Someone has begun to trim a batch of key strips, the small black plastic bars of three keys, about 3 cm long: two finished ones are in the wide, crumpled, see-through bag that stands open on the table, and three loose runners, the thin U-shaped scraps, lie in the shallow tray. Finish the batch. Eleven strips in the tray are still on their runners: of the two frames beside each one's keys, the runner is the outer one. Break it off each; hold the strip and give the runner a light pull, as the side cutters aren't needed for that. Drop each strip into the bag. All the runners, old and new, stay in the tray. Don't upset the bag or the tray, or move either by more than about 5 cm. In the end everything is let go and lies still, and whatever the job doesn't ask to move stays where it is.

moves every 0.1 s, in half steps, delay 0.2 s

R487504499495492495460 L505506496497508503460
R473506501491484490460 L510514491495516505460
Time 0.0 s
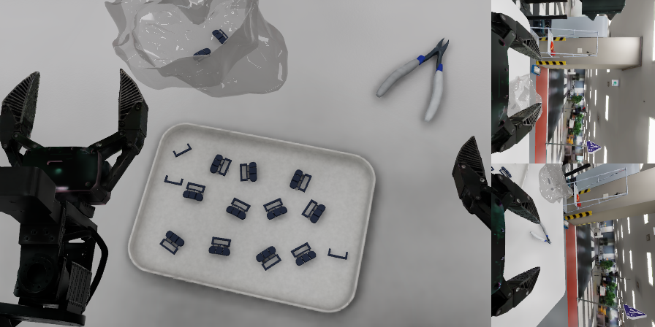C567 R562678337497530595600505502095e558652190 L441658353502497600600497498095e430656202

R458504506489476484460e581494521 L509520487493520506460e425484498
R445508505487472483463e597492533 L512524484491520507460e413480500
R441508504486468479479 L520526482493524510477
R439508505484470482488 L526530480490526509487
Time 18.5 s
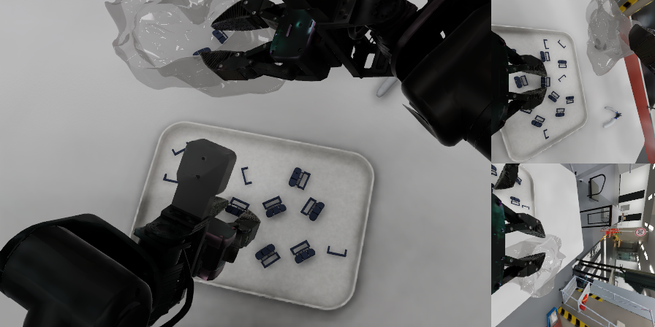C567 R474676365418548530532494595037e572625273 L481712322526582550589499454027e425656226

R520520461499488498500 L500494500500520500490
R522524444498482499500 L503492497500530500490
R522524461498488499500 L495494504502520501490
R521526463499488498500 L499494502502522501490
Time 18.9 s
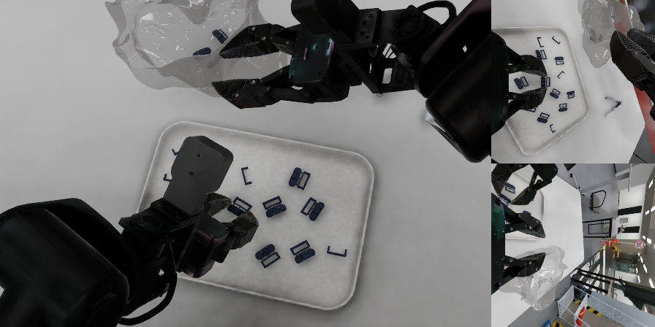C567 R477677356415548522522495597037e577626271 L481711322533582547583499444027e416653230

R525530449498482501500 L501494496500530500490
R523530462498488499500 L493494504501520502490
R524532466498488499500 L495496504501520502490e460464534
R526534453498482499500 L501494498501530502490e453454540
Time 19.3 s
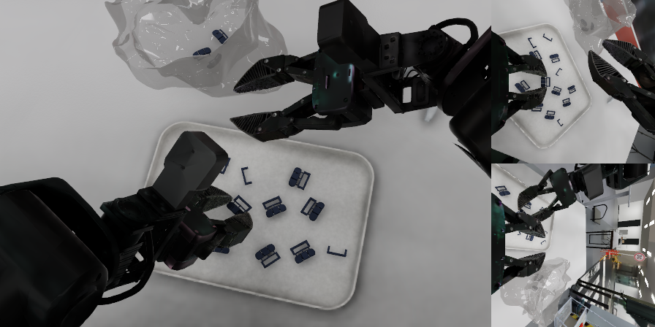C567 R482683346413549510510496599037e581627268 L481709322541582540570499429027e404646238

R526534468497488497500 L490496503503522503490
R522534467498488499500 L494494502502522501490
R521538455500482500500 L497496497500530500490
R517536464498488499500 L493496504501520502490
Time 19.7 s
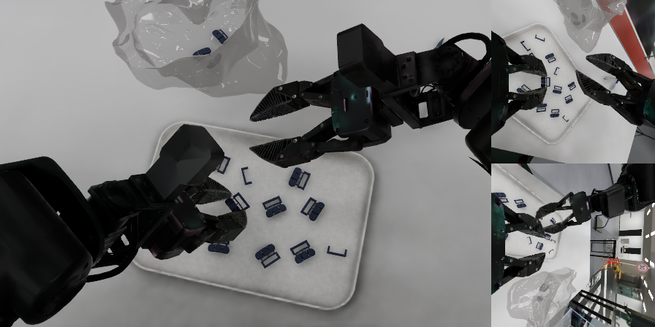C567 R487689339413550502501498600037e582627266 L480707322546582534559500419027e398640243

R506532469498490499500 L494498502501518502490
R501530466498486501500 L499496498500524500490
R503536466498486499500 L492496502501522502490
R501522483499494498500 L494498502501510502490
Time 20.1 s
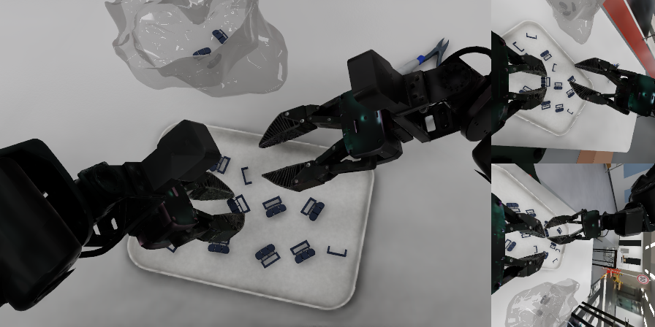C567 R490695331414550491489498599037e581629266 L481706322553581524542499409027e394634248

R494516487500496500500 L496500499501508502490
R491516484498492501500 L497500497501512502490
R491520484498492499500 L496500501501512502490
R491516490 L496500501500508500490
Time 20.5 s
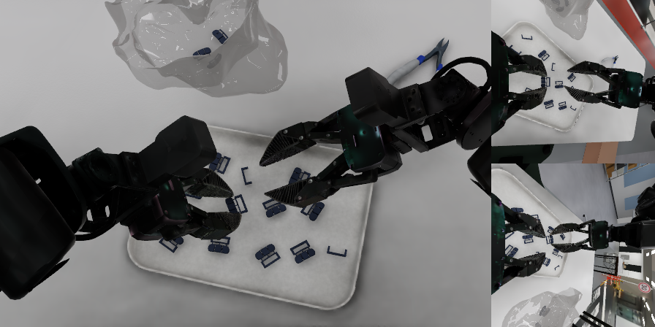C567 R490699327414550485483499598037e578631266 L480706322554582519533500406027e392631250

R493512491500496500500 L496500501500508500490
R493512490500494500500 L496500499500508500490
R493514490 L496500499500508500490
R493510491500496500500 L496500499501508502490
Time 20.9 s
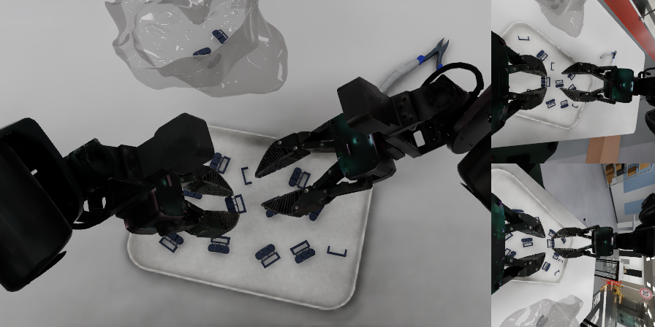C567 R488702325415550482479500598037e574632267 L480705322555582515527500404027e392629252

R496508493
R497504497
hold
hold
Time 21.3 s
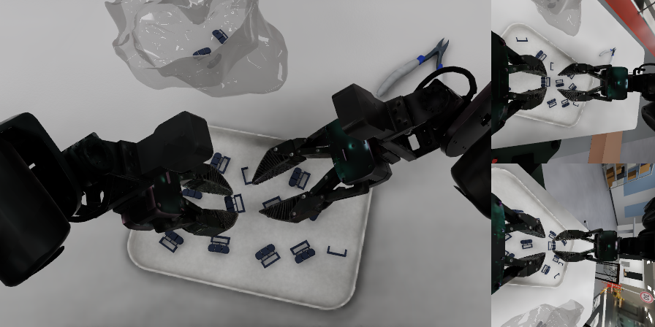C567 R487704323416550480477500597037e572632267 L480705322556582513523500403027e391628253

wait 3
R489506497
R480508495
R478508494
R482508495
R486506496
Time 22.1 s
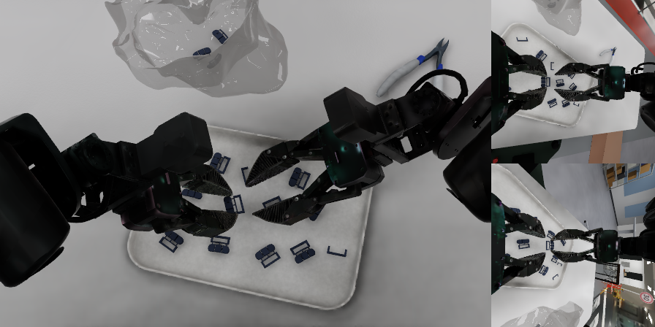C567 R485704323416550480476499597037e570632267 L479705322555582513523500403027e391628253

R491502496
R496500499500500500476
R498500499500500500476
R498500501500500500482
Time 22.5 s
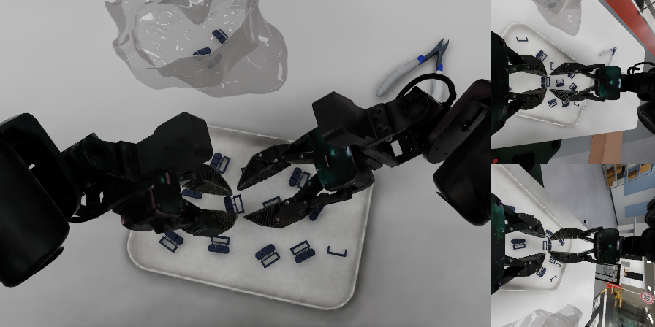C567 R482705322416550480477500597037e569633267 L479705322555582513523500403027e391628253

R498500499500500500491
R504500501500500500490
R509500502500500500490
R518502503
R524502506
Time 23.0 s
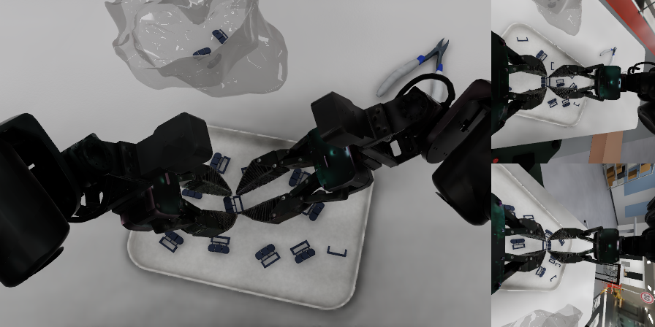C567 R482705322416550480477500597024e569633267 L479705322555582513523500403027e391628253

R515504494 L498486507502494499490
R503508482 L496470514502490499490
R487516468 L498458523501490498490
R486528466 L497454534503488497490
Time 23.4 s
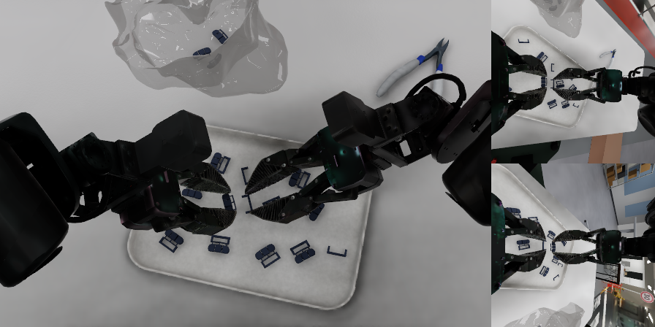C567 R485706322416550480477500597024e571633266 L479704323555582515526501403027e391628253

R494532477 L495450547505486496490
R497528488 L498448551503486495490
R499514498498500501514 L495450557503484497490
R501504498498500501514 L493454562503484497490
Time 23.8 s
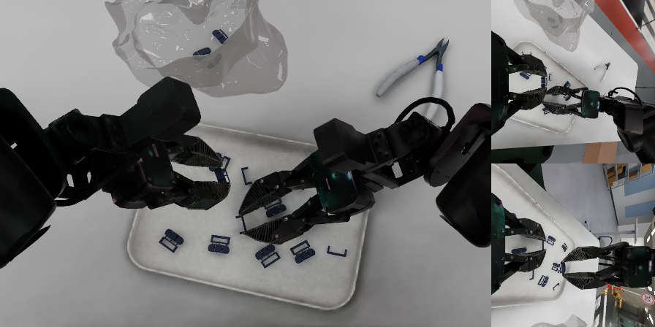C567 R483710317416550480477500597024e571635264 L478696329554581521533502406027e391627254

R503490503498510494511 L494456562503486497490
R505480505499520490505 L491458565503484497490
R516472500499524488500 L493462564503484497490
R526472497496528485500 L491464565503486497490
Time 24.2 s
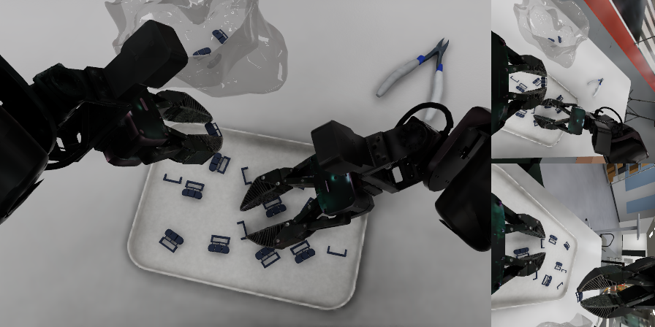C567 R483712317416552482480501598035e572635263 L476687340553580528544503410027e394626258

R533474499498530484500 L493468564503486497490
R534476503498530484500 L492470567503484497490
R538484502498532484500 L490478569503484497490
R537484504498532484500 L489484572503484497490
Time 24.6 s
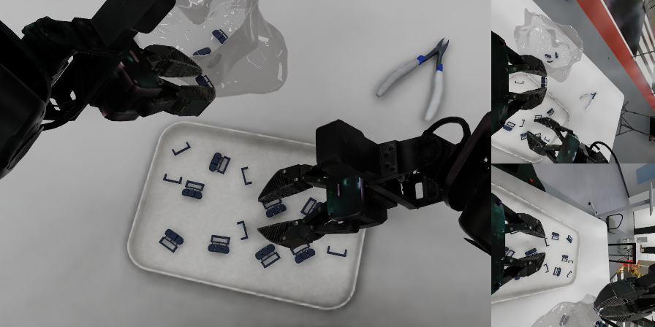C567 R489707318422562501505504600037e590631257 L473680355550578537554504416027e399625264

R538488502495530483500 L489494572503484497490
R537488506498530484500 L489502572503486497490
R522490504500518492500 L493504541501492498490
R519496501498516492500 L492510531502492499490
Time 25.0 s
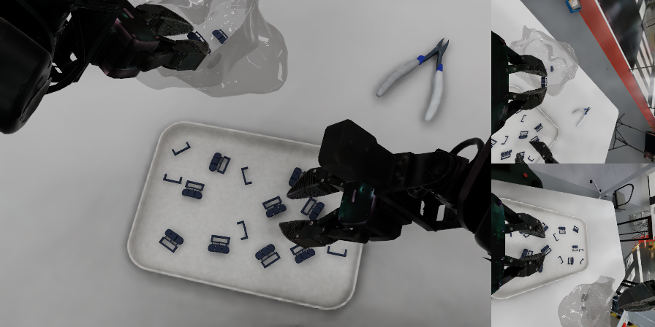C567 R498706320433572517530505595037e597628253 L471678370547576544564506423027e405625270

R526500505497522488500 L494516537502492499490
R524498504499520490500 L494516537501492498490
R511496503501510496500 L498508521
R506502500499508496500 L498510515499496498490
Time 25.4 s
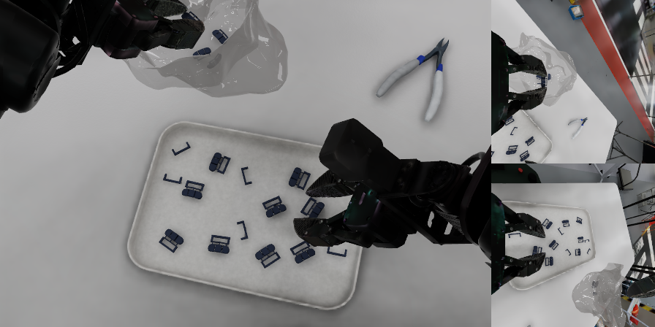C567 R503705321442577526544503590037e598628251 L468680378545575548568506427027e409625272

R509506504498510494500 L497510518502494499490
R504506501499508496500 L496512516
R505504503499508498500 L499512511499498498490
R504504501499508496500 L499512511499498498490
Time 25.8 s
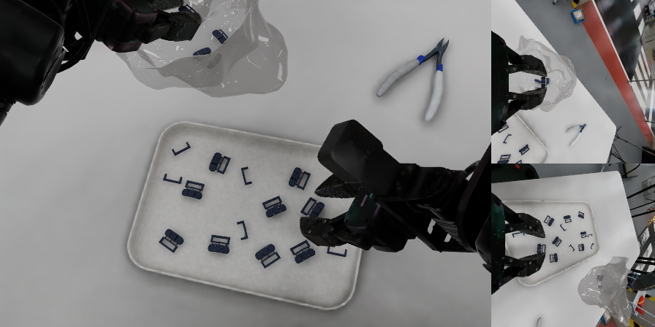C567 R505706321447580529550501587037e598629251 L467682382543575551571507430027e411625274

R504504501499508496500 L501510510499496498490
R501502502499506498500 L501508510
R504504501499506498500 L499506511502498499490
L500504506
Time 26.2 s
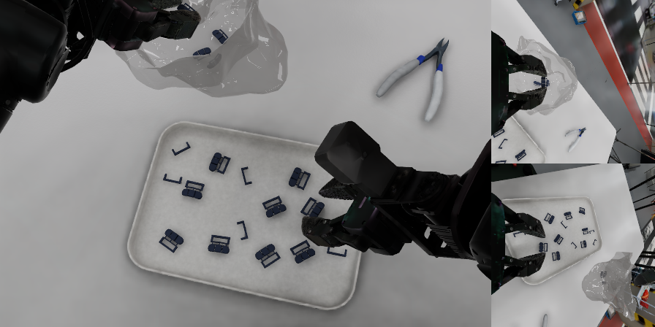C567 R506708321451581532555500584037e596631250 L466684384542575551573506432027e413625274

L504504499
L504502499
L504502499
L504500499
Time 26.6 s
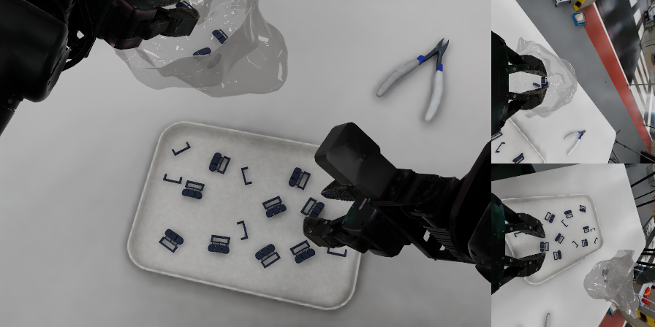C567 R507708321452582532556500583037e596631250 L466685385542574552573506432027e413625274

L504500499
hold
R501512502 L502500499500500500514
R504524505 L502498499500500500510
R504530501 L513484488499510496508
R504526499 L525472477500520494500
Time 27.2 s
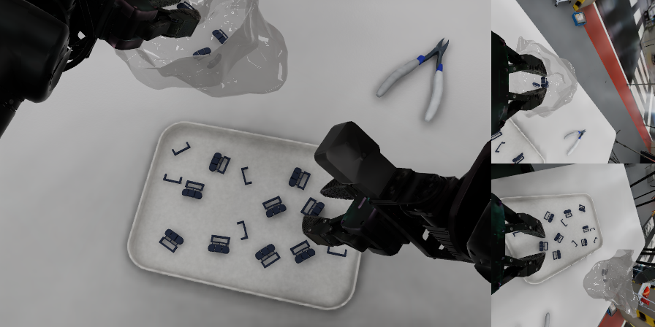C567 R506709322452581533556500583037e596632250 L466685385542574552573506432032e413625274

R500518500 L530466465502526493500
R502514499 L536470450500528492500
R500508500 L529478456500522494500
R501506498499500498479 L528490451501522496500
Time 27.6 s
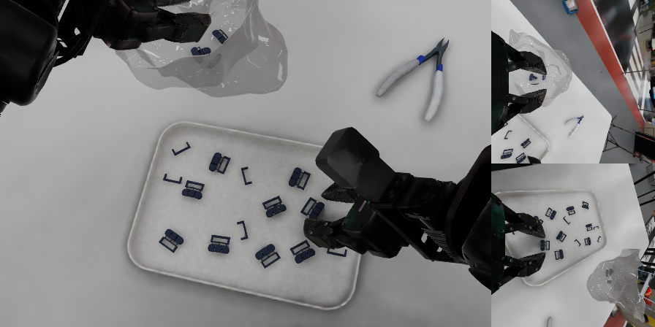C567 R507713322452582533557500582037e595633250 L472679379553572546563503422036e409624273

R500504500500500500479 L532496437500526494500
R500504500500498500485 L526500445498522494500
R502504499499500498490 L522510444498522494500
R504504499499500498490 L526514437500526492500
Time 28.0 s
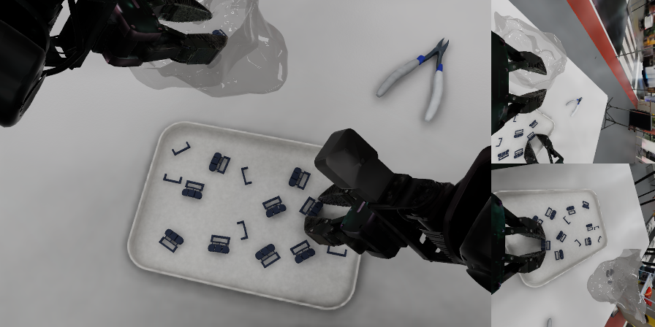C567 R507714322452582532556500583027e595633250 L478676369563569536549501413036e404624270

R504504499500500500490 L519520443498522494500
R504492499 L517526443500522494500
R504480499 L520530438500526494500
R501476502 L512536445499520496500
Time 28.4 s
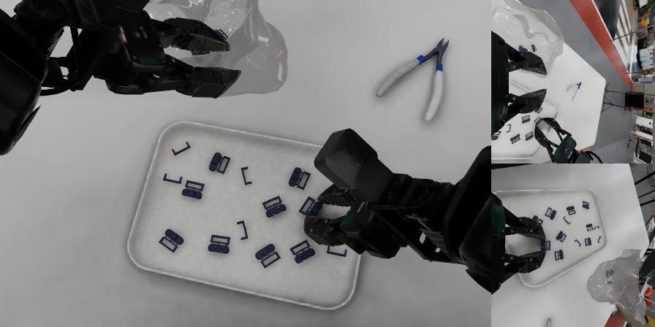C567 R507714322452582532556500583027e595633250 L483678358572565525534499406036e401626266

R496478507502494501490 L511536449498520494500
R497484505500488500490 L511542443498526492500
R499486504500490500490 L507542450498522494500
R501486504502488499490 L511544451499520496500
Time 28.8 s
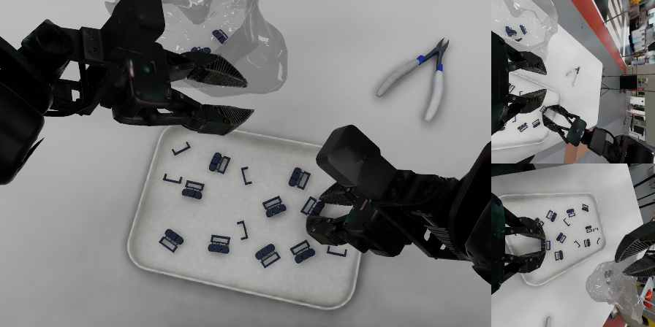C567 R507711322452582531555501584027e596632250 L487682348578561514519499402036e399628263

R500486500502484499490 L514546446500524494500
R501486502502488501490 L513542451498522494500
R501486502502486501490 L514544454496520495500
R500486500500484500490 L521540455498522494500
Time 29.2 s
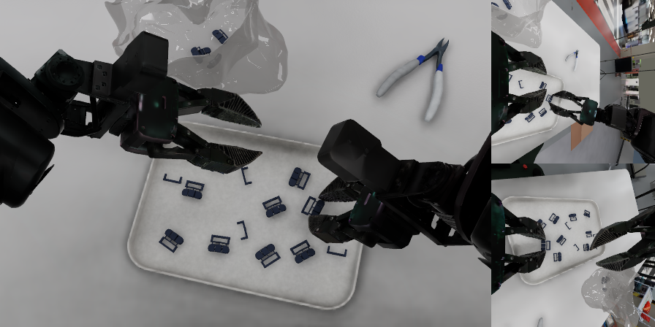C567 R507709321449582526546501589027e597628253 L490691337582557499499499400036e402631262

R501486504502486499490 L519542457498520494500
R500490506502492499490 L508526477499512498500
R501494502500494500490 L510520485499510498500
R498492501500492500490 L515516486499512498500
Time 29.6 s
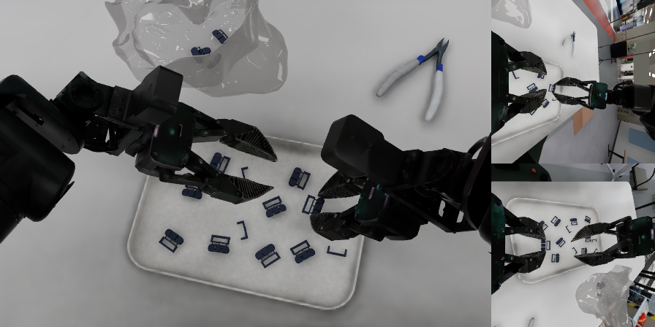C567 R507707321447582521537500593027e599625255 L494698328584553487485499401036e408634263

R501492502502492501490 L517520487499510498500
R501492502 L512516490499508498500
R502496501500496500490 L510514491499506498500
R498494501 L509510493500506500500
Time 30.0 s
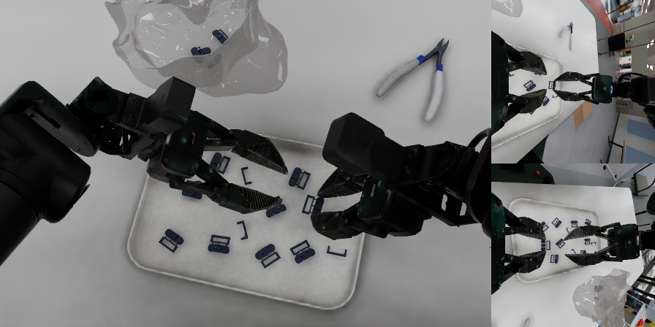C567 R507706321446582518532500595027e599624255 L497701326584551481478500403036e413635265

R499494502502496499490 L506510492500506500500
R496494501 L509508493499506498500
R496492501501494502490 L508510492
R496494501 L503508497500504500500
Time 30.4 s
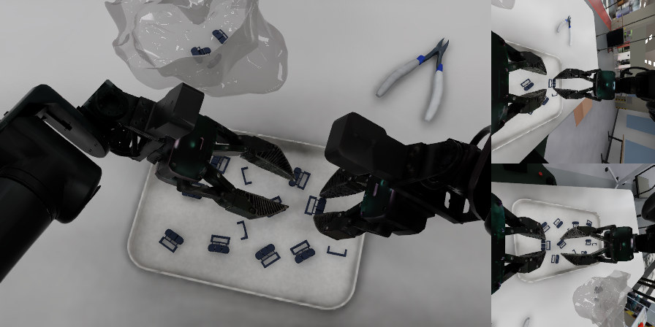C567 R508706320446582517530500595027e599623256 L499703324583550477474500404036e417636266

R501496504 L499504498
hold
R499496502
hold
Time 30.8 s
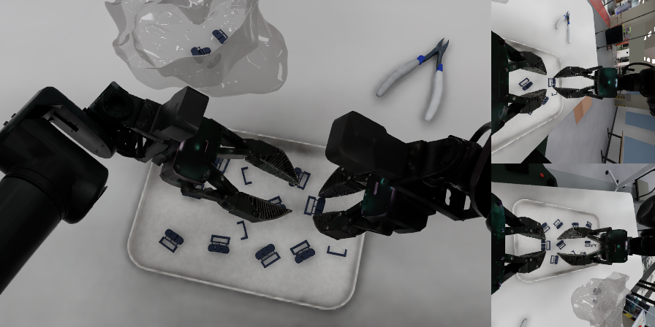C567 R508705320445582516528501596027e600623256 L500704323583550475471500404036e420636267

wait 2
L508504498
L517508493
L523508492
L522510490
L516506491
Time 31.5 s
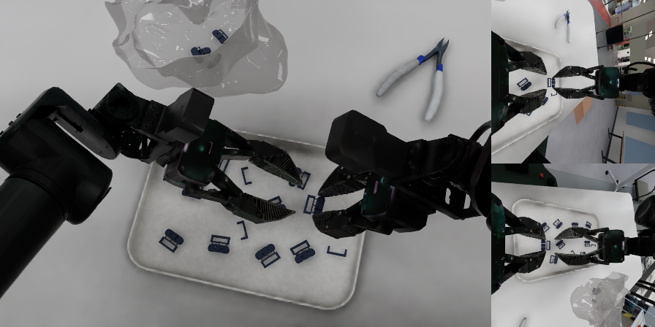C567 R508705321445582516528500596027e600623256 L502705323583550475471500404036e421637267

L512504492
L507502496500500500477
L503502497500498500477
L504500499500498500482
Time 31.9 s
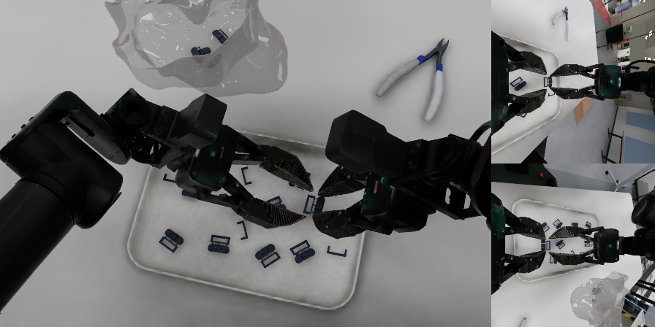C567 R507705321445582516528500596027e600623256 L505706321583550475471500404034e422637267

L501500498500500500490
L496502499500500500490
L492502500500500500490
L485500504
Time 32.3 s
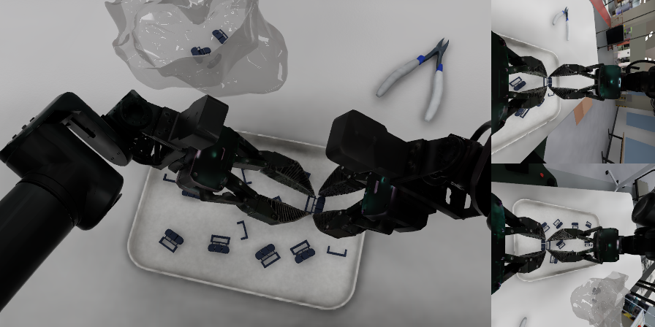C567 R508705321445582516528500596027e600623256 L505706321583550476472500404024e421637266

L477500506
R498486507502502501490 L493514506
R496470514504504505490 L512526505
R482458526505506509490 L521530500
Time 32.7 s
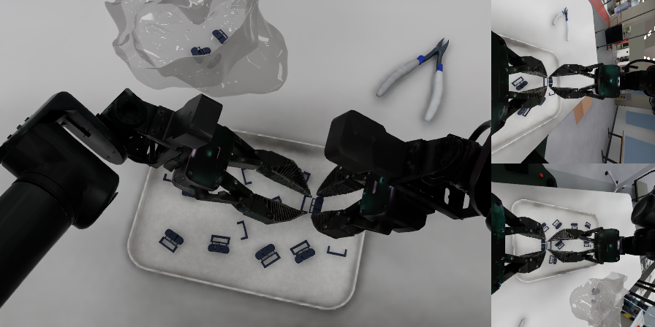C567 R507704321444581516528500596027e600623256 L503706322583550476471501404024e422637267

R477456536507506509490 L513532501
R470456542507506509490 L501522502498500501514
R466456549507506510490 L500506500498500501514
R479472535504504507490 L501496504500500500511
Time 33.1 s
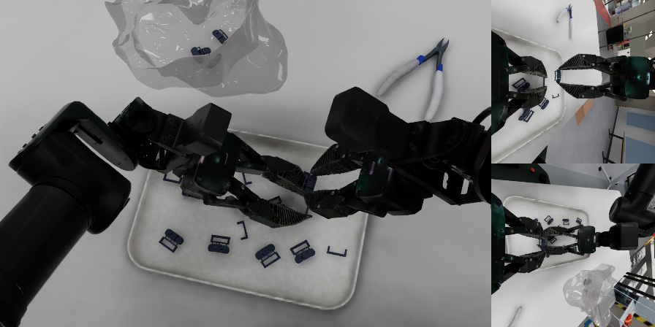C567 R504696327441578521532498595027e599622257 L505712322583550475471500404025e429637269

R479476535504504507490 L499492502511496501505
R469472546505504509490 L498486501521492502500
R475476536504502507490 L497490488515498500500
R477478538504504507490 L499486482518502503500
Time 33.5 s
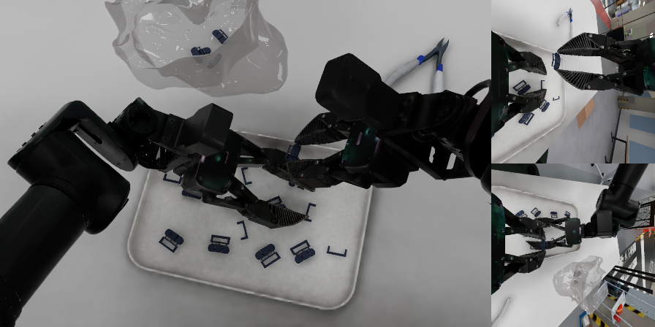C567 R499690335437573526535497594027e596623260 L505712324583552481474505403036e426638267

R470474548504506507490 L492482488529500508500
R475478536504504505490 L492482486522502504500
R475476536506504507490 L494488479517512508500
R470476548507504509490 L486490479521518515500
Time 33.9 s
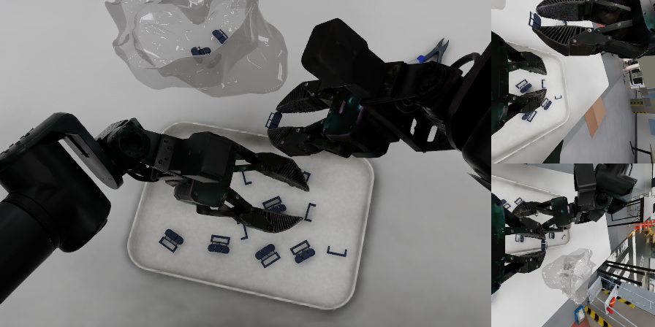C567 R494685343435570530538496592027e591624263 L503709322581558490475520405036e412638261

R475480536504502507490 L491486490513512509500
R478482539504504507490e470512511 L489488489507516510500
R470478550505506509490e461514515 L482494480507526517500
R472484533502504508490 L489490491507518510500
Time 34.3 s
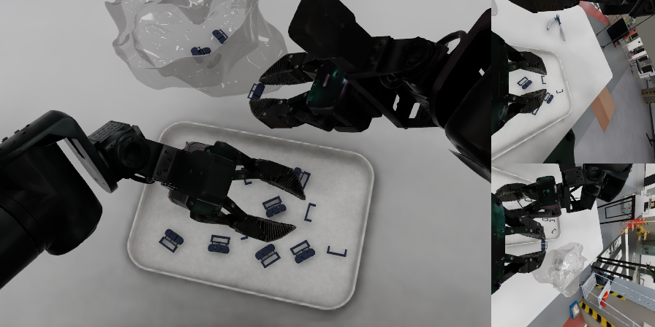C567 R489681351432565535541494591027e587624266 L501707318575565488463527411036e407636260

R475488536504504505490 L489492491503518512500
R467486553505504509490 L480496481499526517500
R473488539504504507490 L490492493501520510500
R476496540504504505490 L490494493499520511500
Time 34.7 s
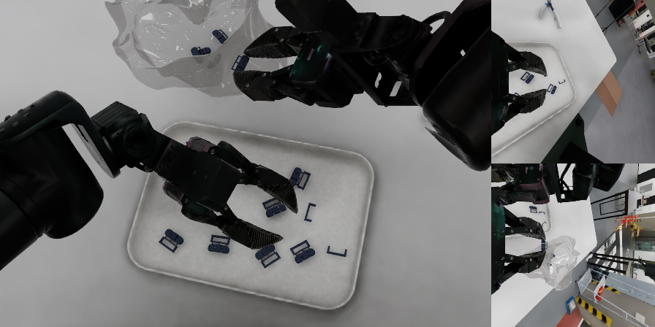C567 R483677360430560539544494590027e580626269 L497706315565573478446524419036e407633264

R467498553505504509490 L480500481495526518500
R473498539504504507490 L490496493497518511500
R481506535504504505490 L490498494498516509500
R476508540504504505490 L486504487496520514500
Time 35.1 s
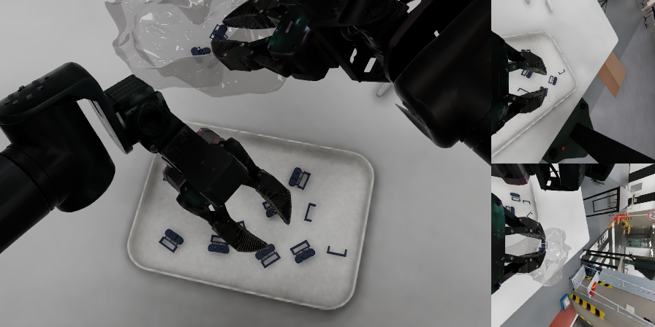C567 R477676369428555542547493588027e572626272 L494706312553578467432516428036e411630269

R475510536502504506490 L490502488495520512500
R485504521 L495500495498510507500
R490508517501502502490 L496504499497508505500
R489508520503502503490 L497506497497510505500
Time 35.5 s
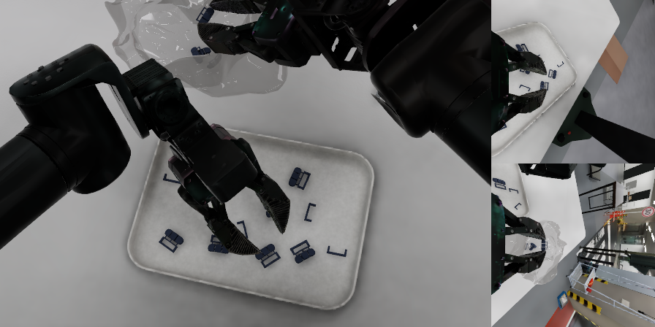C567 R473677376427551546549493587027e564626275 L492706309542581459423509437036e416629273

R486510516 L499506498497508505500
R491510513501502502490 L498506499497508505500
R491504513 L499506498499506504500
R493506510501502502490e486488510 L499504498499506504500
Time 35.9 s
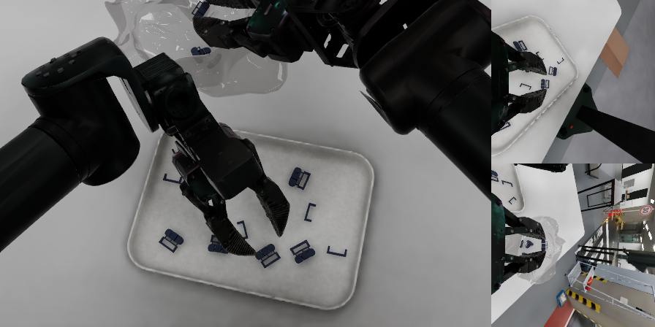C567 R471679380427549547551493586027e559625276 L491707309536581455419504442036e420628275

R491504511503500503490 L497504497497506505500
R494510510 L499504498499506504500
R495510505
R497504503
